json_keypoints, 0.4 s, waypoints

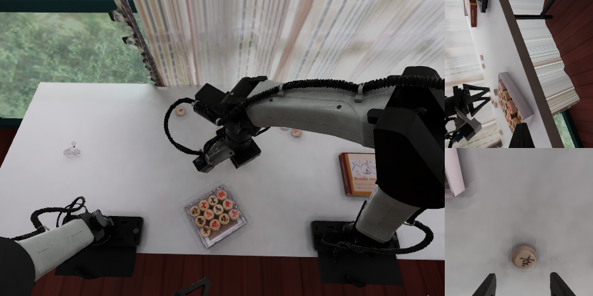R 195 -23 41, 0 0 -100, 84 54 0, 48. L -105 44 56, 66 -57 -49, -37 32 -87, 0. Camera -38 2 614, 41 2 -91, 2 -100 -1
{"right": {"points": [195.5, -23.6, 160.8, 166.6, -41.9, 40.8, 224.3, -5.0, 40.8]}, "left": {"points": [-185.0, 111.8, 115.2, -109.2, 47.1, 47.7, -101.8, 40.6, 65.1]}}

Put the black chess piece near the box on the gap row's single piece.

{"right": {"points": [195.1, -23.1, 160.8, 166.3, -42.4, 40.8, 224.4, -4.7, 40.8]}, "left": {"points": [-185.5, 110.7, 120.6, -108.1, 44.3, 56.6, -101.3, 38.0, 74.3]}}
